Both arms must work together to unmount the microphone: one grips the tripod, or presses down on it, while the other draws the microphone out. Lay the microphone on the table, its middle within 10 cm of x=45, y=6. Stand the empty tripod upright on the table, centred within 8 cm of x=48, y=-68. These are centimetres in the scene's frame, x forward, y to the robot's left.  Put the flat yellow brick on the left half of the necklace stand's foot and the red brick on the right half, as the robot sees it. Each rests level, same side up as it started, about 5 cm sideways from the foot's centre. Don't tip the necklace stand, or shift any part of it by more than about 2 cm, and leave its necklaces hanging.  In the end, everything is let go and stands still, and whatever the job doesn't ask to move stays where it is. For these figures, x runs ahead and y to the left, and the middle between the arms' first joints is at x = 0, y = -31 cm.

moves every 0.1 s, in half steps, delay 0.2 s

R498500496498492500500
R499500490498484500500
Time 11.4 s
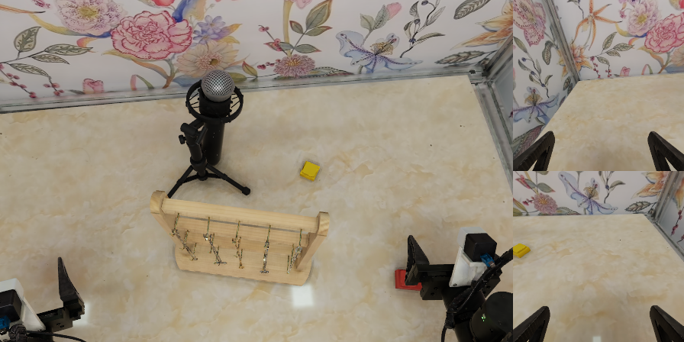C567 R578668294496535594600499505093 L412653275467509594593519530093

R495498475496462500487
R488494463494442499487
R475492451492422497482
R460498443488408497489
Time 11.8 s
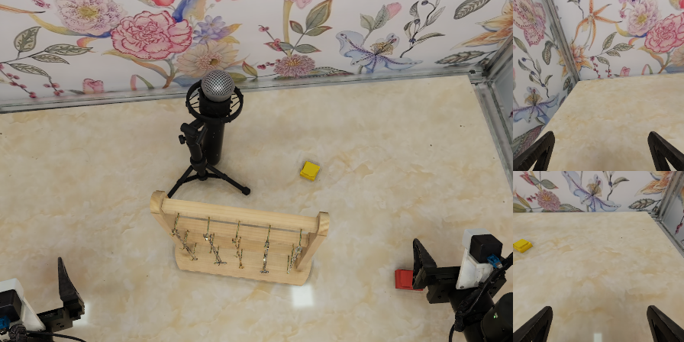C567 R581668292488536592599499513081 L412653275467509594593519530093

R450502442490398497486
R446502442492394499491
R446510440496396504492
R448520436495400510500
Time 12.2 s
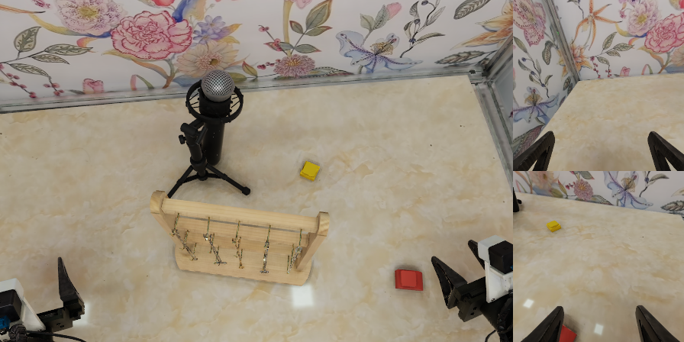C567 R581666287457542580587497549063 L412653275467509594593519530093

R453524435499410514500
R457518435502420518500
R460510440504430521500
R464504442504436523500
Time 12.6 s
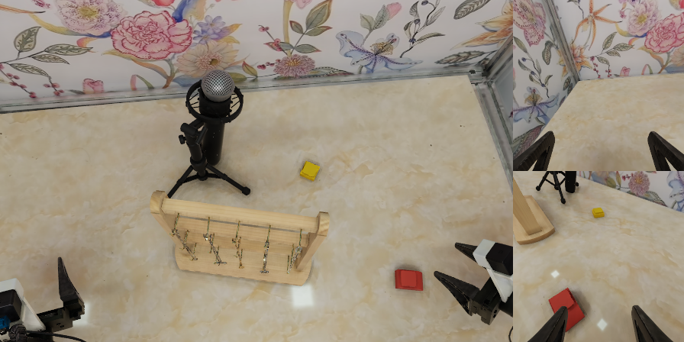C567 R579671284428544554559498581060 L412653275467509594593519530093

R469494449502450522500
R471484453500464522500
R474476459498480520500
R479474470496490518500
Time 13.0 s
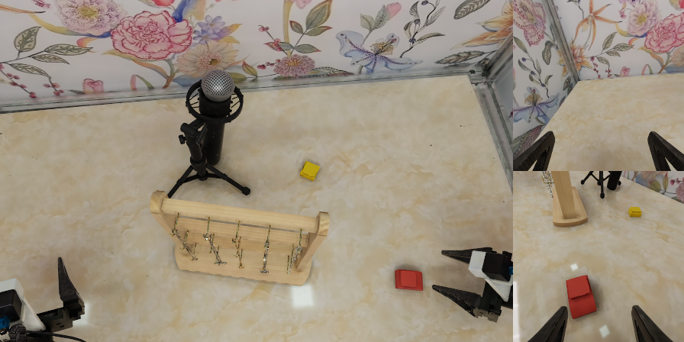C567 R577675280415541532534497594060 L412653275467509594593519530093

R486476480496496518500
R489480489494500517500
R491482493492502515500
R491482493492504515500
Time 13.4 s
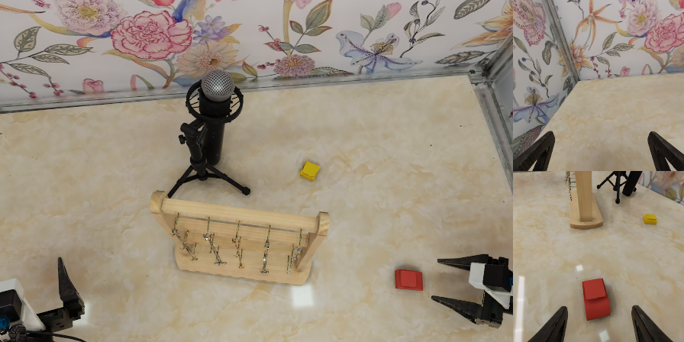C567 R576674277413540528529495596060 L412653275467509594593519530093

R491482493490504515500
R491482493490504515500
R491482493490504515500
R491482493490504515500
R491482493490504515500
R493486493493502513500
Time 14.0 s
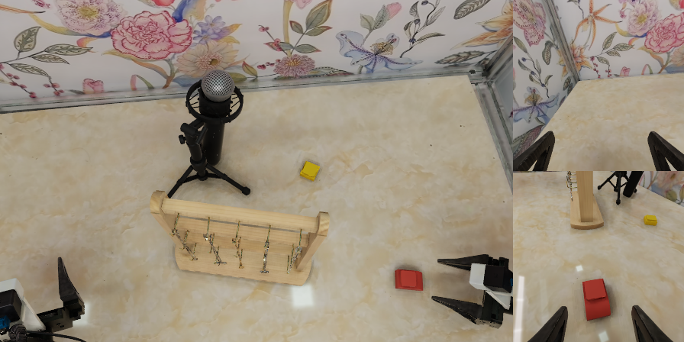C567 R576674277412539528529496596060 L412653275467509594593519530093

R494490495493502511500
R498494498495502508500
hold
hold
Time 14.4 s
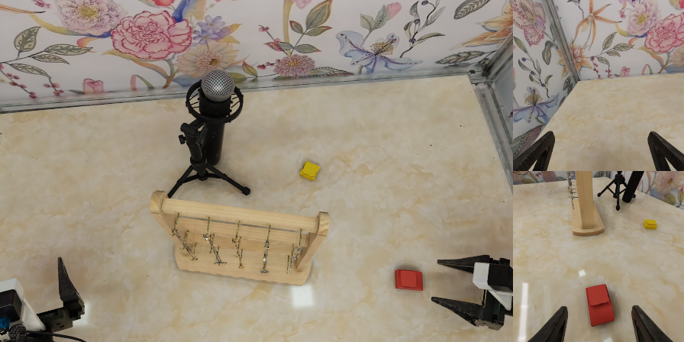C567 R575672276411535528530500595060 L412653275467509594593519530093

hold
hold
hold
hold
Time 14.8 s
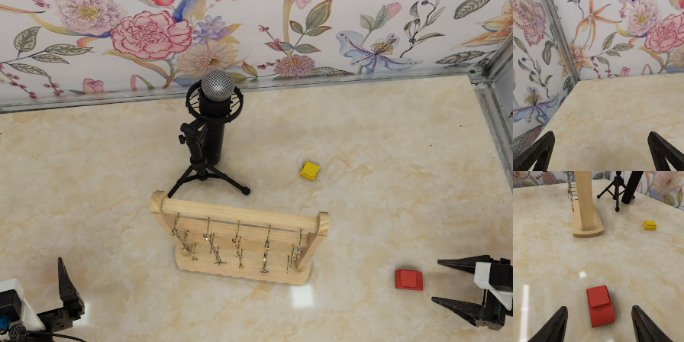C567 R575672276411535528530500595060 L412653275467509594593519530093

hold
hold
hold
R496514502
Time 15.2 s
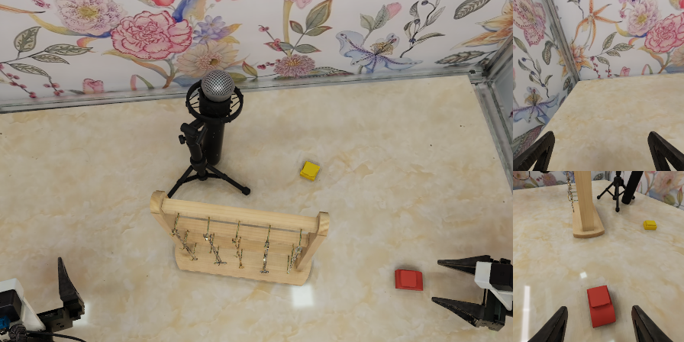C567 R575672276410534528530501595060 L412653275467509594593519530093

R494526501
R489544505
R487552505
R488546503
R485540505
R487534505
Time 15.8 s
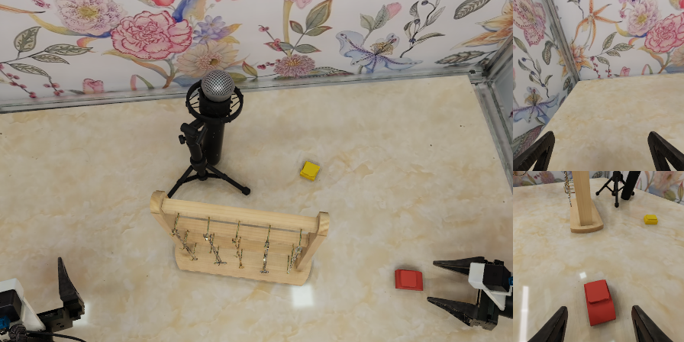C567 R574678277410534529531502595060 L412653275467509594593519530093

R487532505
R488530503
R490526501
R490524501
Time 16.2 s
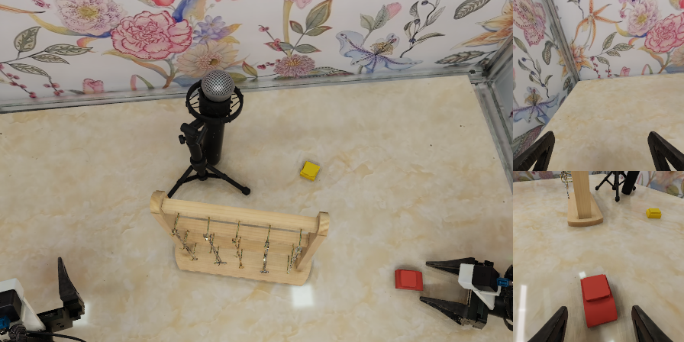C567 R574682277411534529531501595060 L412653275467509594593519530093

R488522501
R486522499
R488518499
R490514499
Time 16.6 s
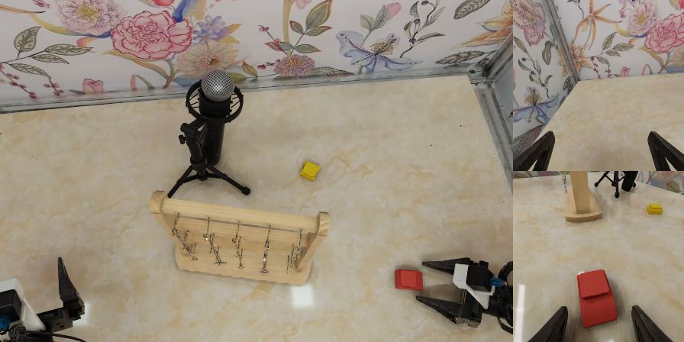C567 R573685278411534529531500595060 L412653275467509594593519530093

R492508497
R492506497
R492506495
R492504495
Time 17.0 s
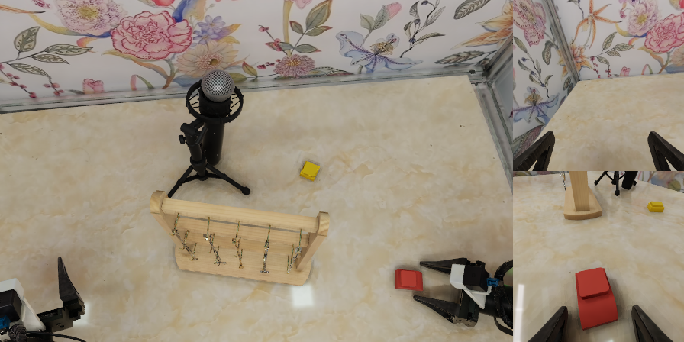C567 R573686278411535529531500595060 L412653275467509594593519530093

R492506495
R492504495
R492504495
R490504495
R492506495
R492506495
R492504495
R492504495
R492504495
R492504495
R492504495
R492504497
R494504499
R496504500
R498504498
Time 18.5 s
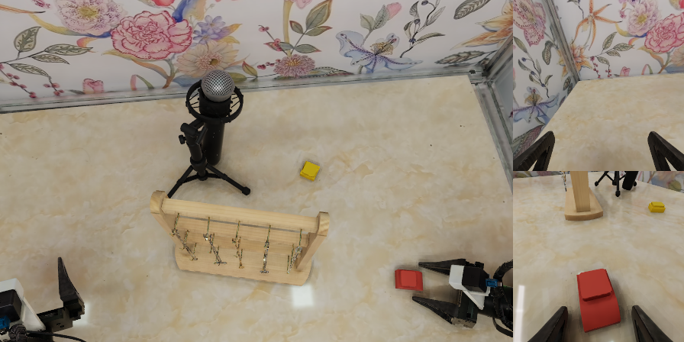C567 R572686278411534529531501595060 L412653275467509594593519530093

R498504498
R498504498
R498504498
R498504498
R498504498
R498504496498500498462
R498504496498500498462
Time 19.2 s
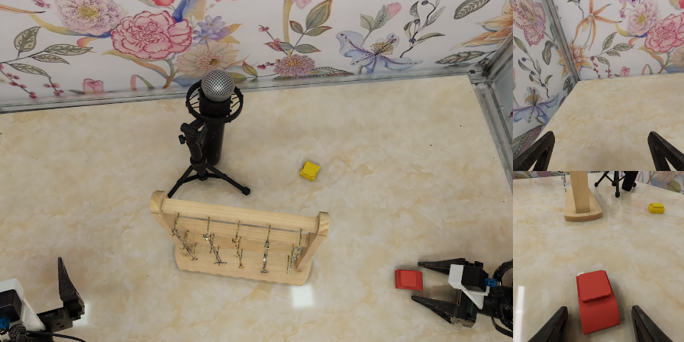C567 R572686278410533530532501595060 L412653275467509594593519530093

R500506496498498496480
R502506496499498494488
R502506496499498494488
R502506496499498494488
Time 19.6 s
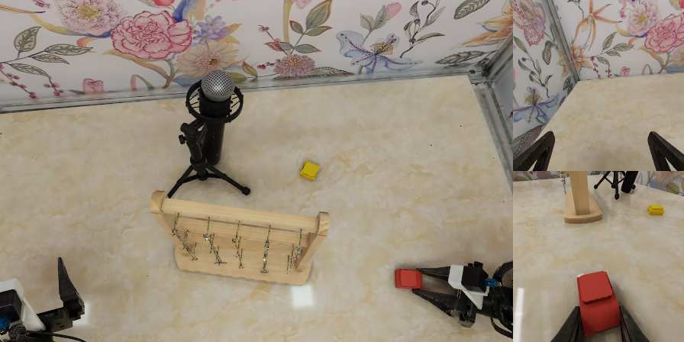C567 R572686278410532530532501595035 L412653275467509594593519530093

R502492496
R502478496499498494490
R495454493497502494490
R487428493499508494490
R469434489499518490490
R461454490499526488490
R450476493496536483490
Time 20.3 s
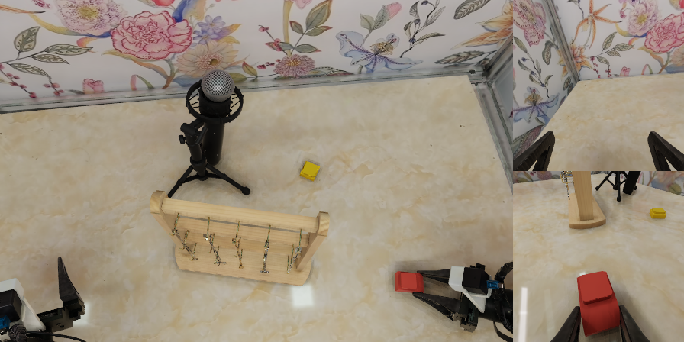C567 R569680276411535530533502594035 L412653275467509594593519530093

R453484507498544482490
R446478516500554480490
R439470524504566480490
R435464529508574485490
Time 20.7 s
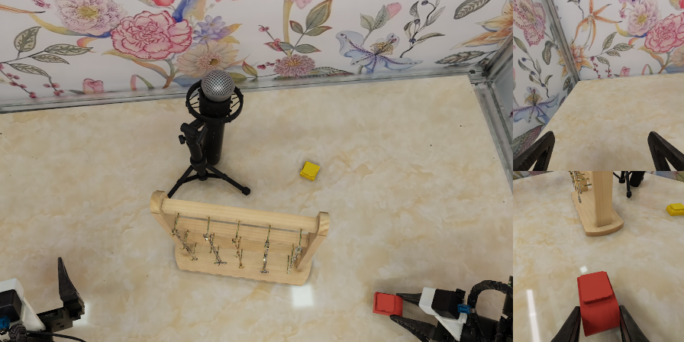C567 R555679264419546537545507589035 L412653275467509594593519530093

R436460536513582491490
R443460542516588500490
R447460541521592506490
R447458541529594513490
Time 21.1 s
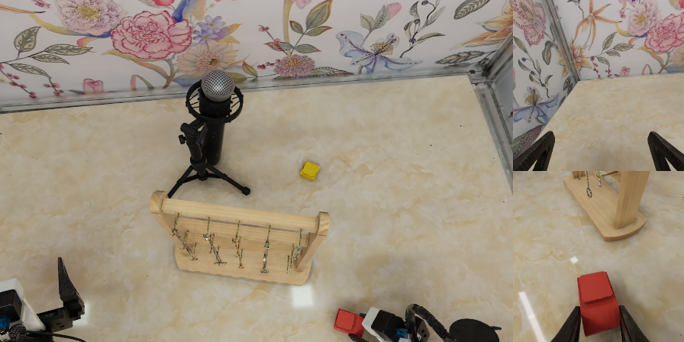C567 R540680257432556547558502581035 L412653275467509594593519530093

R443452540536596520490
R431446549546602525490
R414434553551606529490
R418438558553602532490
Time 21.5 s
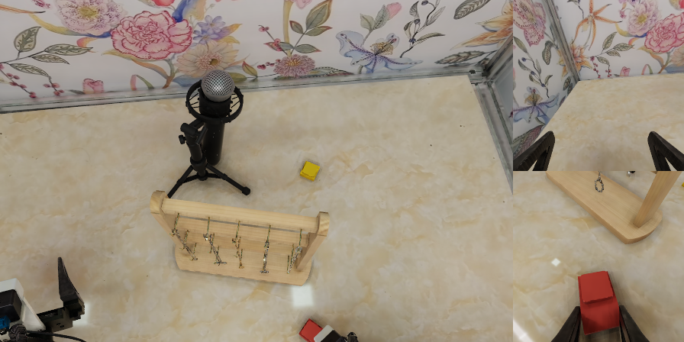C567 R523684253454557568580492560034 L412653275467509594593519530093

R434442557551596529490
R465450565543580527490
R483458567534564522490
R500462556526546519490
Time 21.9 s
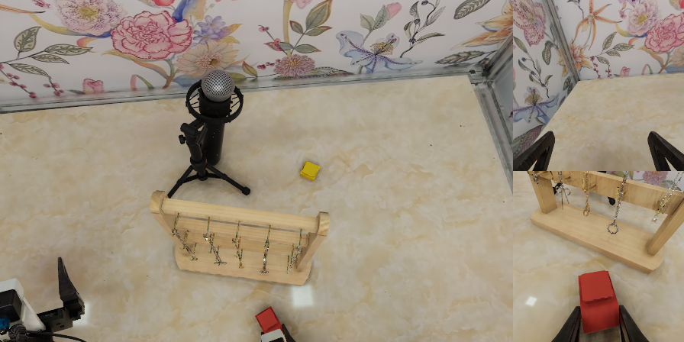C567 R506682257477541588595491529034 L412653275467509594593519530093

R503466547518534516490
R507468533515524512490
R507472525513518509490
R506474519511514507490
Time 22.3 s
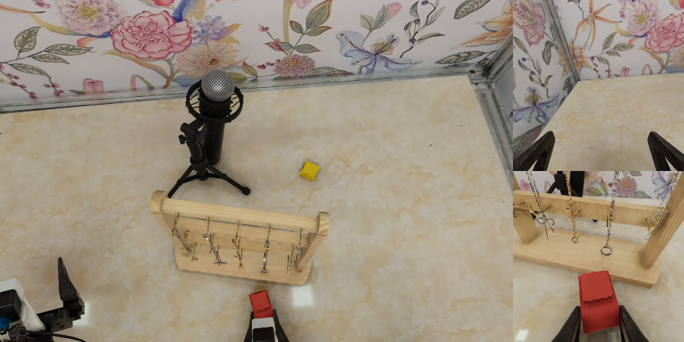C567 R503680263492532594599496510034 L412653275467509594593519530093

R506476519511512507490
R504476519511512507490
R504474519511512507490
R504474517511512507490
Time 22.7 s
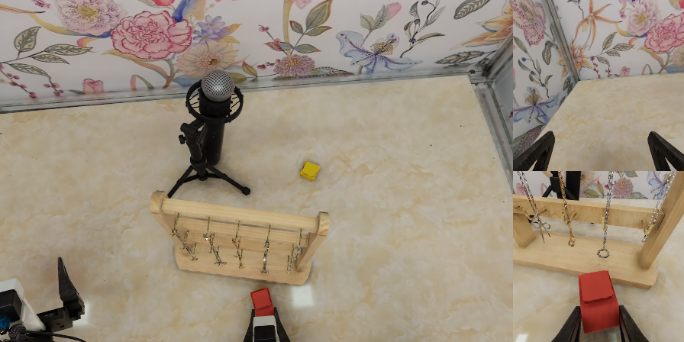C567 R504680263493532595600496508034 L412653275467509594593519530093

R502474516511512507490
R502474516511510507490
R502474518511510507490
R502474516511510507490
R502474516511510507490
R502474516511510507490
R502474516511510507490
R502474516511510507490
R500478516510510505490
R499482512508506505490
R497488506
R500494502
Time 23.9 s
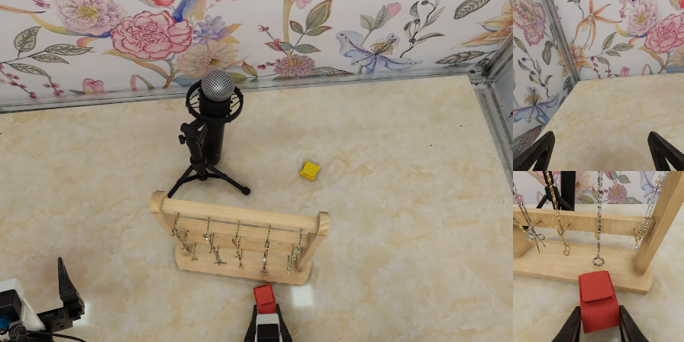C567 R504678265496528596600499504034 L412653275467509594593519530093

hold
hold
hold
hold
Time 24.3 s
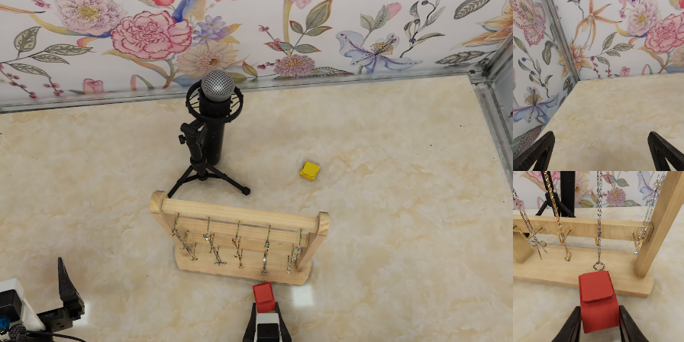C567 R504677266496527596600500504034 L412653275467509594593519530093

R503502512500504498490
R504504523500506500490
R507508547502512502490
R506508559502514502490
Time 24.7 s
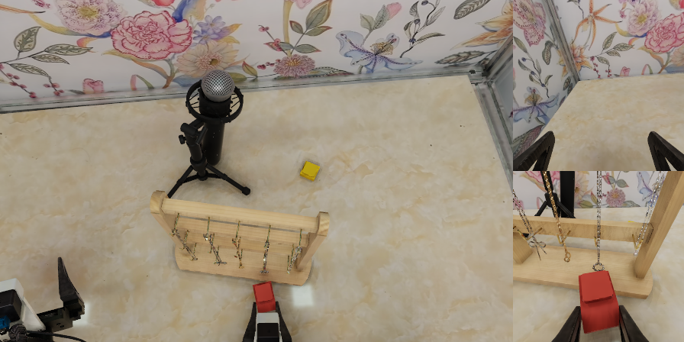C567 R505677267498527596600499502034 L412653275467509594593519530093

R503506551504510504490
R499502544502508504490
R494500536502506504490
R492500535
